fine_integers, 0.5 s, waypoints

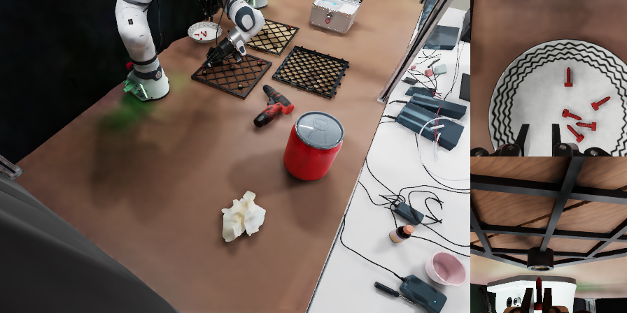R 149 -297 66, -48 -71 -51, 84 -55 -1, 11. L -37 14 116, 1 -26 -97, -100 -7 1, 21. Camera 852 -1149 859, -30 48 -83, 85 52 0
14868,-29652,6555,21006,11430,-12072,1092,-3715,1356,11550,21563,-20031,2698,2122

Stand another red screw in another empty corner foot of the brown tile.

14889,-29605,6834,20933,11373,-12031,0,-6977,-1610,8641,20570,-19518,4071,2225
